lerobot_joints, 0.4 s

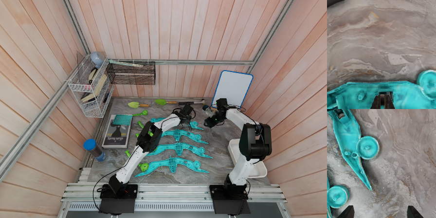R joints 0 107 79 -43 -14 -35, 422 -262 95, 31 24 -92, 61 -79 0, 58. L joints -43 147 125 -29 -10 -17, 488 -111 49, 56 -30 -77, -40 -91 6, 4. Camera -128 67 886, 65 -1 -76, 0 -100 1
{"right_j1.pos": 0.3, "right_j2.pos": 107.2, "right_j3.pos": 79.3, "right_j4.pos": -42.6, "right_j5.pos": -13.7, "right_j6.pos": -35.1, "right_grip.pos": 62, "left_j1.pos": -42.9, "left_j2.pos": 146.7, "left_j3.pos": 124.5, "left_j4.pos": -29.1, "left_j5.pos": -9.5, "left_j6.pos": -16.8, "left_grip.pos": 5}

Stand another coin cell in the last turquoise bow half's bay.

{"right_j1.pos": 0.3, "right_j2.pos": 107.2, "right_j3.pos": 79.3, "right_j4.pos": -42.6, "right_j5.pos": -13.7, "right_j6.pos": -35.1, "right_grip.pos": 62, "left_j1.pos": -43.0, "left_j2.pos": 147.4, "left_j3.pos": 124.2, "left_j4.pos": -28.6, "left_j5.pos": -9.6, "left_j6.pos": -16.9, "left_grip.pos": 2}
